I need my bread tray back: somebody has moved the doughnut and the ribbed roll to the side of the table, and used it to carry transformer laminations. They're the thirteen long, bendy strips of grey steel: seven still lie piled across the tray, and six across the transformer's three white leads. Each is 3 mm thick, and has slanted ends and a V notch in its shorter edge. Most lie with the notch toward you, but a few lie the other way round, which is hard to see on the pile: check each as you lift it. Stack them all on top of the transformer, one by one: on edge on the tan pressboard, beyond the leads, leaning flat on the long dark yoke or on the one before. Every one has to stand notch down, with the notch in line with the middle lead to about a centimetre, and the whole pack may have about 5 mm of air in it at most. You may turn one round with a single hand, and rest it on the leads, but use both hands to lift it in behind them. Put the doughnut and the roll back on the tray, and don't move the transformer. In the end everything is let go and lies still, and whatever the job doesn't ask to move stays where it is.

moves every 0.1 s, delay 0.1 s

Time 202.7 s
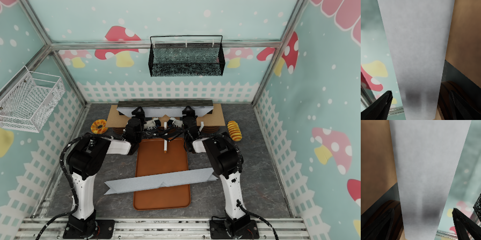C551 R518692423502514599492401514086 L453691420503518598498598482086

R500501499499501506500 L500497500501500496500
R500501499499501505500 L501496500501500496500
R501501499499501504500 L501496500501500496500
L501496500501500497500
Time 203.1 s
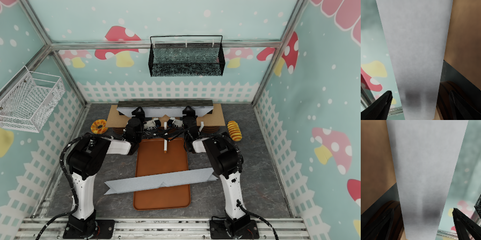C551 R518692423502514599495401515086 L453691420503519598499598481086

R501501495 L500497496
R501502490 L500497491
R502500481 L500496482500500499500
R502493475499500500500 L498494473499500500500
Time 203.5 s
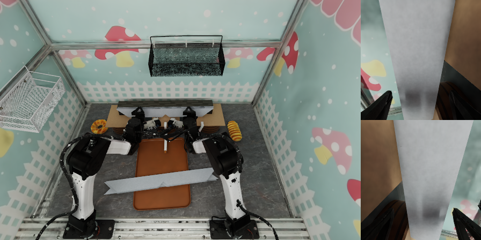C551 R519696421503517598496402517086 L453692420503519598501598481086

R500476468494500501500 L500483465493500499500
R498461465489500502500 L502475461487499499500
R499464460484501501500 L500478456481498499500
R502480455479501499500 L497493451476498501500
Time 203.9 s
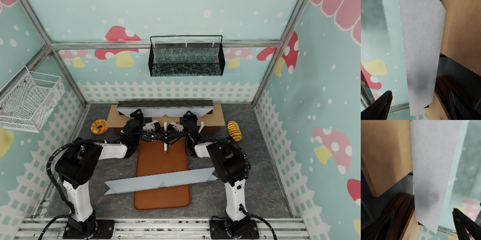C551 R518690412501524597497403524086 L454685410506525597502597475086

R504504463479501497500 L494515460477498503500
R504519462477500495500 L491529457475497505500
R503521460477499494500 L491532453475496505500
R501513457479498495500 L491524450477495504500
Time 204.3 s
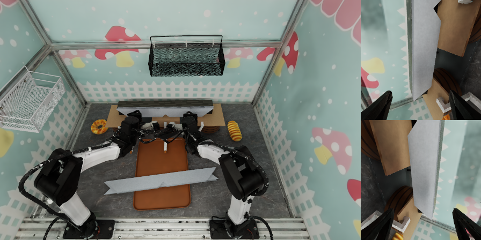C551 R518686401501540592498408540086 L455681400506541591504591459086

R498504455481497497500 L491516446479495503500
R497503455482496497500 L488516445480494503500
R497505455482496497500 L487518444479493504500
R497504454481495497500 L486519443479493504500
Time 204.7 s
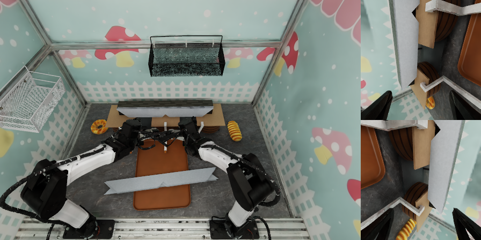C551 R517688389500555584496417555086 L455681386505555583506583444086

R497502454481495497500 L486518443479493504500
R497499455482495497500 L485514444480493504500
R496497454482496497500 L486510445480493503500
R498497452481496497500 L487506445480494503500
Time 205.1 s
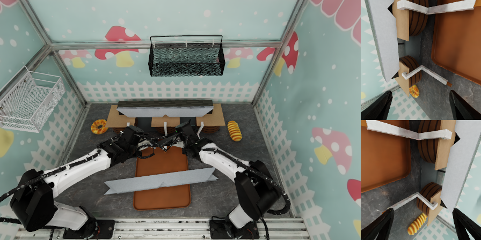C551 R515689376497568573492427568086 L454684371502570572509571430086

R500498455481497497500 L488505450481495502500
R503500453479498496500 L489508447478496502500
R504502449477498495500 L489511445476498502500
R505501456481498496500 L491511454479499502500
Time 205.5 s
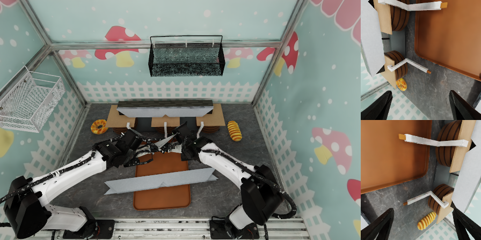C551 R513688365497580560489440579086 L454683358501580559513559420086

R507504454479499496500 L491513452478499502500
R508507451477499495500 L491515450476500502500
R506504459481499496500 L492512458480500502500
R506507459481498496500 L492513459480501502500
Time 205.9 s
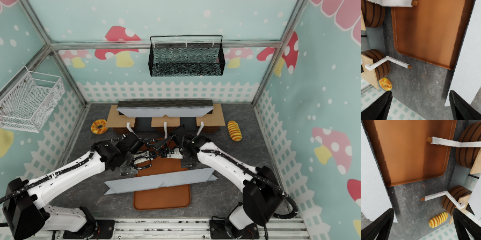C551 R513690354499589546488455588086 L453686346503590543515542411086

R507510461481499495500 L493513462481501502500
R507510461481498495500 L494512463482501502500
R505507469485498496500 L493510470485501502500
R506507472486498496500 L493510473486501503500
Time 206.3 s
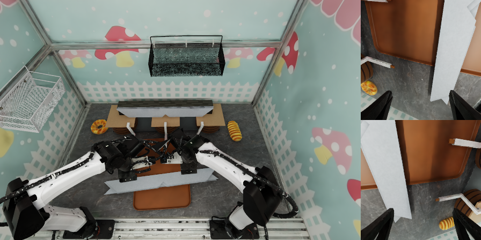C551 R514692345500594533488467594086 L453689338505595529516528405086

R506507475486498496500 L492510475487501503500
R505507476487498495500 L492510476488501503500
R505507477488498495500 L492511478488502504500
R505505478489498496500 L491511479489502504500
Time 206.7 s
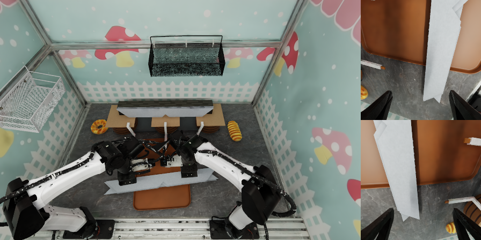C551 R514694341501597525488476596086 L454690334507597522517521404086

R505504479489497496500 L491512479489502505500
R506504479489497496500 L490513478488502505500
R506505479489497496500 L489513478488502506500
R505503482491497496500 L489513481489502506500
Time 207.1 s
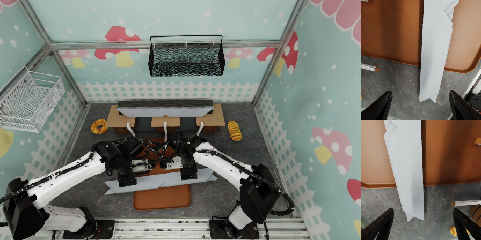C551 R514695337501598519488482598086 L455690332509598517517516403086

R505502484492497496500 L488512483491502507500
R505501486493497496500 L488512485492502507500
R506500487494498497500 L488512486492502507500
R506499488494498497500 L488512486492502507500
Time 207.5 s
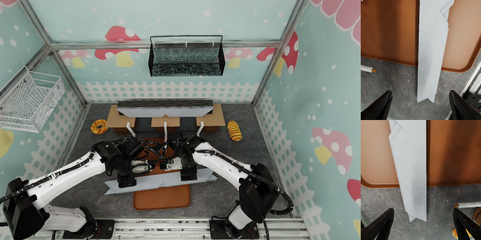C551 R514695337501599517488483598086 L455691331509598516517514402086

R506499488494498497500 L487512486493501507500
R505499489495498497500 L489511487494502507500
R504500492496498497500 L491508491495501505500
R503501494497498498500 L495504495497501503500
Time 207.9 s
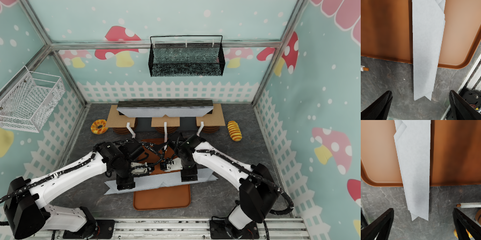C551 R515695334503599513487487598086 L452693328505599510516509402086

R502501497 L498501498
hold
hold
hold
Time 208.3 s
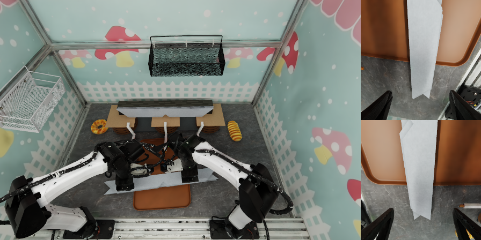C551 R515695333503599512486489598086 L452694327503600509515508402086

hold
R503514503498499500491 L502514501498500499491
R505525504496499499491 L503525502496499499491
R506528503495499499495 L504527502495499499495
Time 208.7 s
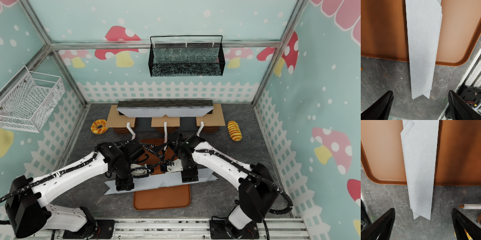C551 R515696333503599511485490598081 L451696327503600507515507401081

R507530503494500499500 L507524505496499497500
R505525504496500500500 L508519508498499495500
R505523504496500500500 L507518507498499496500
R505522502496500500500 L507516506498499496500
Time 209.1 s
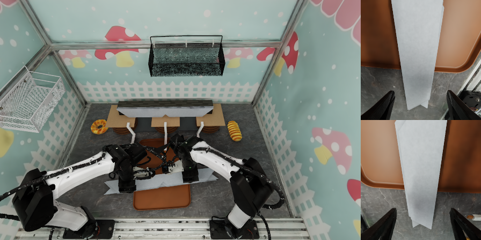C551 R516703334505600505484495599078 L452704326502600501515501401078

R505519501497500500500 L507513506499499497500
R504515500 L505509505500499497500
R504514499 L504508505500499497500
R504514499 L503509504
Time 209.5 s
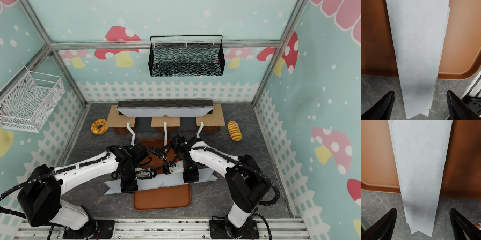C551 R517708335505600503483498599078 L453708327503600499515498401078

R504515499 L502510503
R504515499 L502510503
R504512499 L503507504
R505509499 L503504504
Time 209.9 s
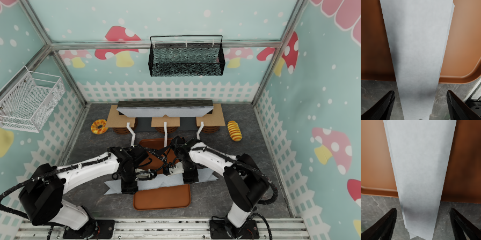C551 R517710335504600503483498599078 L453711327503600498515498401078

R504507499 L503502504
R505507499 L502501503
R505506498 L501501502
R505506498 L501501502
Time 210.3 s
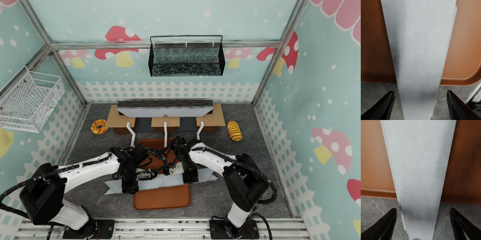C551 R517711336504600504483497599078 L453711327504600499515498401078

R504505498 L501501502
R503503498
R501502499
hold
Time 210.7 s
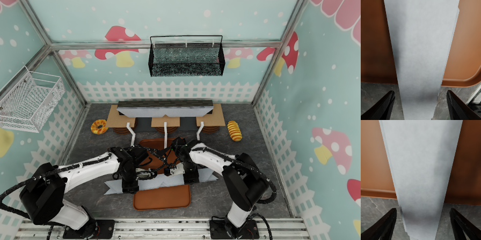C551 R518712335505600502484499599078 L453711328505600499516498401078

hold
hold
hold
L500501500
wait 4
R500499500500500500476 L499501500500500500476
R500500500500500500476 L499500500500500500476
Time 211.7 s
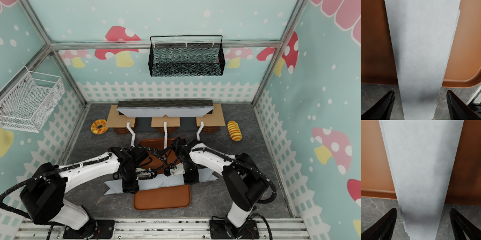C551 R518712335505600502484498599072 L454712328505600499516498401072

R500500500500500500488 L499500500500500500487
R500500500500500500495 L500500500500500500495
R500500500500500500495 L500500500500500500495
R500500500500500500495 L500500500500500500495
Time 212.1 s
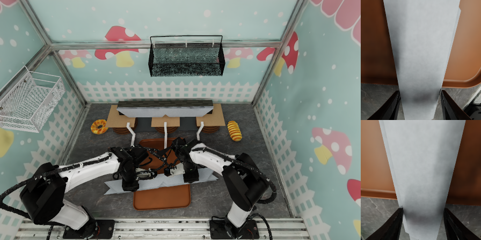C551 R518712335505600502484499599059 L454712328505600499516498401059

R500500500500500500505 L499500500500500500505
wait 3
R500493500 L500493500501500501500
R500486500502500500500 L500486500502500501500
R501472501509500501500 L499472501510500502500
R502458502517499503500 L499458503518500503500
R503448511524501503500 L498448513525500503500
R504449518526502503500 L499445522527501504500
R504457530526503501500 L498448536527501505500
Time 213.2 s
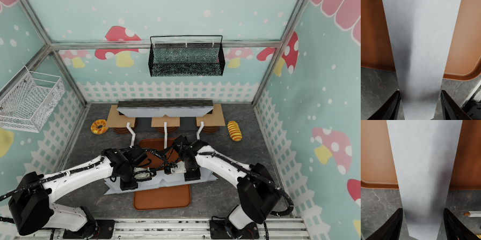C551 R518702336500599516484484597059 L454702329505599513516512402059

R503459540527503501500 L497451545528501506500
R501460545527503501500 L496455550528501506500
R500459547528503501500 L496457552529502505500
R500463542525502501500 L497461547526502504500
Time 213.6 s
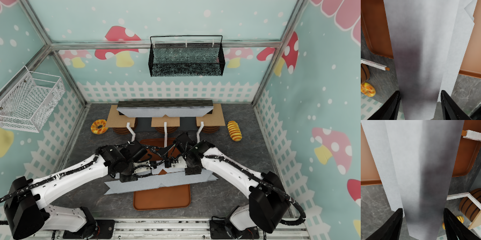C551 R518694344499593536487464592059 L454692338502594533513532406059

R501465544524502501500 L499463549525502503500
R502465546524503501500 L500462552525503503500
R502464548524503501500 L500462555525503503500
R502465550524503500500 L500463557525503503500
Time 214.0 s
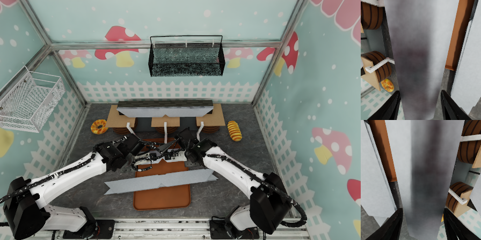C551 R518689354498586551490449585059 L453687350501588548510548413059

R502466552524504500500 L501465559525503503500
R502468553524504499500 L501466560524503503500
R502468554524505499500 L501466561525503503500
R502466555525505499500 L502465561525502503500
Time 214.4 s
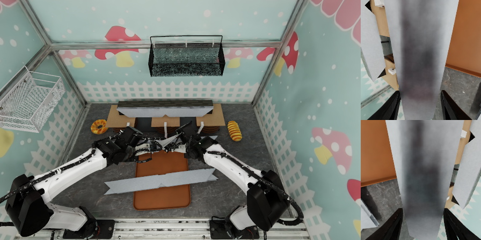C551 R518686366498577564494436577059 L453684363503579561507561421059

R503465555525504499500 L502463561526502503500
R503464556527504499500 L502462561528502503500
R502462557529504499500 L502460562530502502500
R502463549527504499500 L502461553528501502500
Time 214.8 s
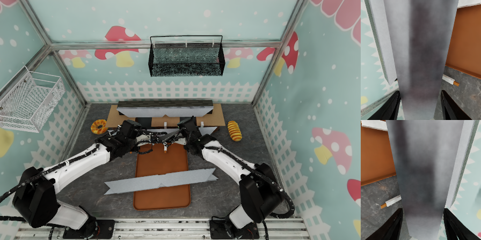C551 R518684380499566575496425566059 L453681378504568573504573431059

R502465542529503499500 L502464546530500502500
R502466537531503499500 L502466539532500502500
R502469532533502499500 L502467534534500502500
R502468530535503499500 L502466530535499502500
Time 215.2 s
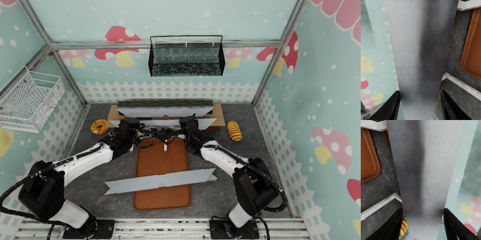C551 R518681391500549587497413549059 L453679389505552585503585448059

R501469538533502500500 L502466538534499503500
R501469546530502500500 L501467546531499502500
R501469540525502500500 L501467540526499502500
R500474538520501499500 L501472539521500502500
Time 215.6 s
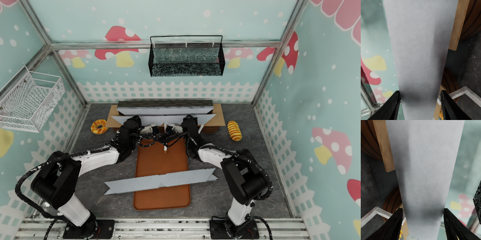C551 R518684401501531595497405531059 L453682399505535594502594465059

R500475541518502499500 L501472541518499502500
R500481545516502499500 L501478546516500501500
R501481533513501499500 L502479534514500501500
R501486524511501499500 L503485524512500501500
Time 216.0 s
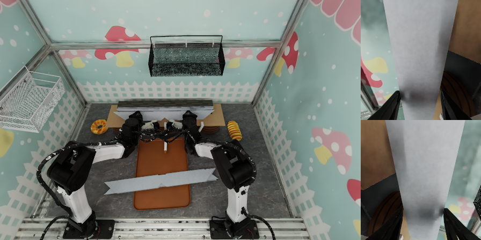C551 R517687412501525597498403525059 L453685410504528596502596472059

R502486519511501499500 L503485519512500501500
R502490519511502499500 L503487520512499501500
R501491517510501499500 L502489518511500501500
R501487516510501499500 L502485517511500501500
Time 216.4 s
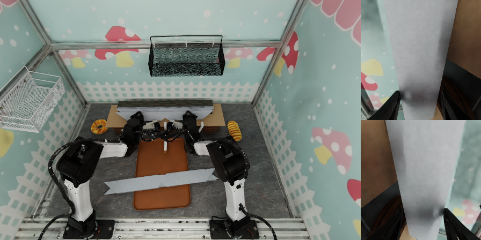C551 R517692416501523597498403523059 L453690414504526596502596473059

R501486514509501499500 L502484515510500501500
R501488513508501499500 L502487514509499501500
R501490510507501499500 L502488511508499501500
R501492510506501499500 L502490510507499501500
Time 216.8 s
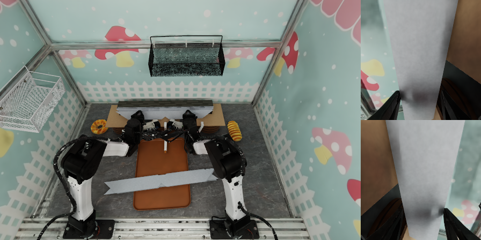C551 R517693418501519598498402519059 L453691416504523597502597477059

R501494510505501499500 L502493510506500501500
R501497511504502499500 L502495511505500501500
R501498509504502499500 L502497510504500501500
R502498507503501499500 L501496509504499501500
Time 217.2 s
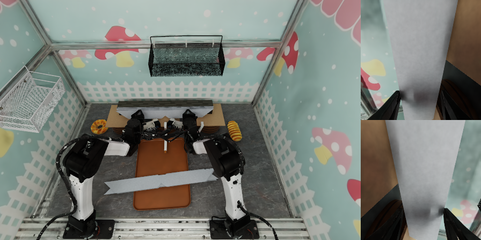C551 R517693420501517599498402517059 L453691418504520598502598480059

R502498505 L501496507503499501500
R502498505 L501496506
R502498505 L502497506
R503498505 L502497506
R502498504 L502497506
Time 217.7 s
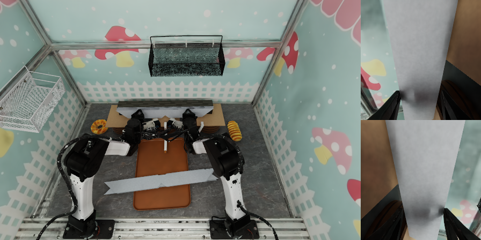C551 R517693421501516599498401516059 L453691418504519598502598481059

R502498503 L501497504
R501498502 L501497503
R501498502 L501497502
R501498502 L501497502
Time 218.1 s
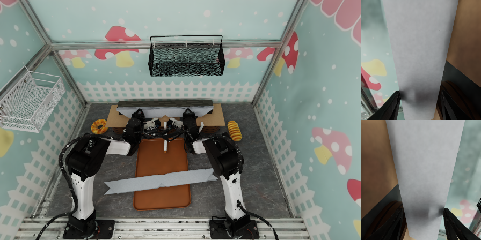C551 R517693421501515599498401515059 L453691419503519598502598481059

R501498501 L501497501
R501498501 L501497501
R501498501 L501497500
R501498501 L501497500
L501497500
R501498501 L501497500
L501497500
L501497500
L501497500
L501497500
L501497500
L501497500
L500497500
L500497500
L500498500
R500498499 L500497500
R500499498 L500498500
R500499498 L500498500
R500499498 L500498500
R500499498 L500498500
R500499498 L500498500
R500499498 L500498500
R500499498 L500498500
R501499498 L500498500
R501499498 L500498500
R500499498 L500498500
R501499498
R501499498
hold
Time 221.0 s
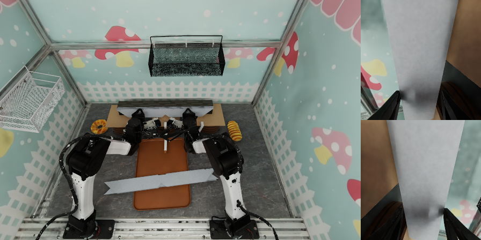C551 R517693422501515599498401515059 L453690420503518598501598482059

hold
hold
hold
R500500499500501499528 L500500500500500499528
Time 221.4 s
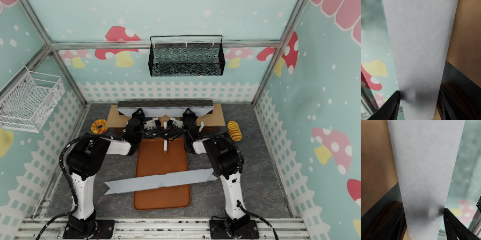C551 R518693422501515599498401515059 L453690420504518598501598482059

R500500499500501499528 L499500500500500499528
R498497500500501504517 L500500500500500496517
R496493501502500509500 L500500500500499494500
R495492501502500510500 L500500500500499493500
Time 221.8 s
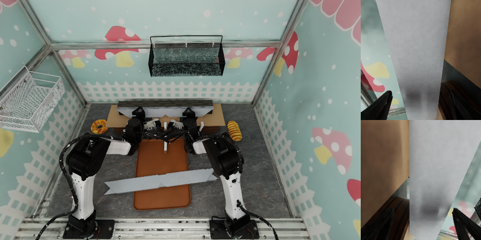C551 R519695421503517599488402517086 L453690420504518598495598482086

R495492501502500510500 L500500500500499493500
R495492502502500509500 L500500500500499494500
R496492502502500507500 L500500500500500496500
R497492498502499505500 L500500495
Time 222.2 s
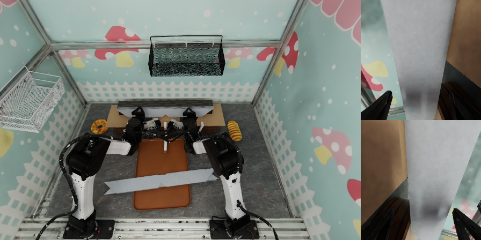C551 R519695421504517598493402517086 L453690420504518598500598482086

R498492493502499503500 L500500491
R499492484 L500499481
R499494475500499500500 L499497473498500501500
R498492466491499500500 L500485466492500500500
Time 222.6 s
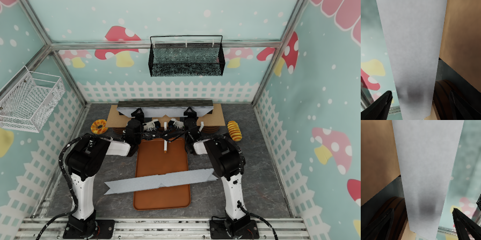C551 R520693419503516599497401516086 L452693417503520598501598480086

R498487462484500499500 L503475462486500499500
R500489458479500499500 L501478457481499499500
R502501454475501497500 L498494451476499501500
R504523464476501495500 L496517461477499503500
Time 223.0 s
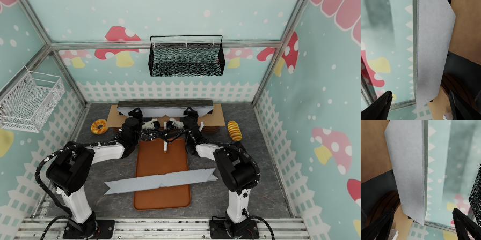C551 R518680408501523597501403523086 L454679407506527596505596473086

R504539463473499493500 L495532458475498505500
R504541462473498492500 L494534454475496505500
R502532460475497494500 L495525452477496504500
R498523457478495495500 L495516448480495503500
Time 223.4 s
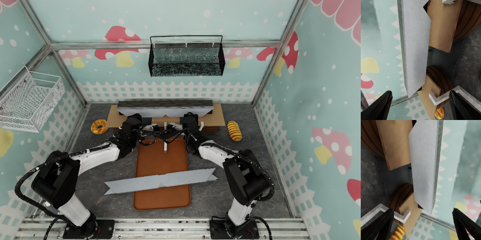C551 R518683398501542591499409542086 L455682396505546589505589454086

R497521457478494495500 L492515447480494503500
R497523457478494495500 L491516447480493503500
R498524456477494495500 L491515446479493503500
R497521456477493495500 L491512446480493503500
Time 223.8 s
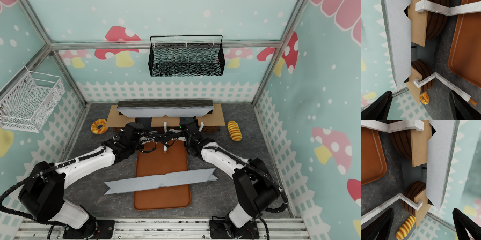C551 R518684385498557582495418557086 L455684379502562579508578438086

R497517456478493495500 L491509448481493502500
R497514455477494495500 L491507447480494502500
R498514453476495494500 L490507446479494502500
R499515456478495494500 L491508450480495502500
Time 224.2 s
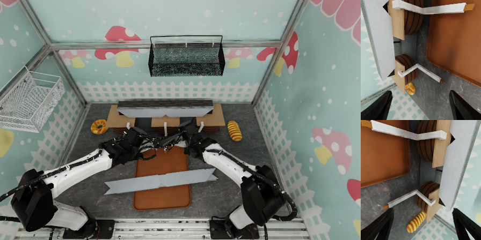C551 R516685375495569572492428568086 L456684367500572569512568428086

R502518453476496494500 L491510448478497502500
R504520449473497493500 L491512446476499501500
R504518458477498494500 L492511455480500502500
R504519455476498493500 L493513453478500501500
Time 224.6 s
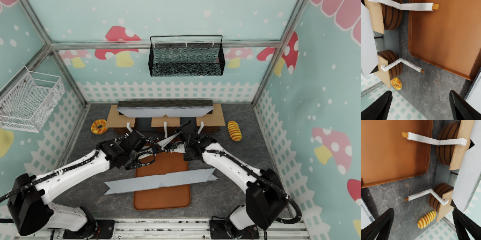C551 R515686363495581559489441580086 L455685355500583555516554418086

R506523450473499493500 L495515451476501501500
R506520458477498493500 L495512460480501501500
R506522459477498493500 L495513460480501501500
R507524460477498493500 L495513462481501501500
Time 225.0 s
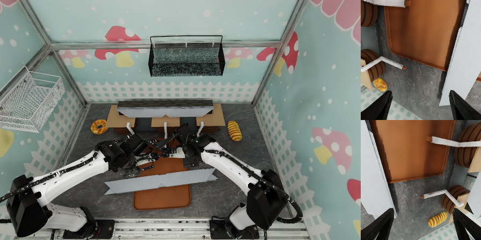C551 R515687353496589545488455588086 L455688344501592540517539410086

R506525460477498492500 L495513462481502501500
R505522467481498493500 L495510470485502501500
R505521470482498493500 L494510473486502502500
R505519473483498493500 L494510475487502502500
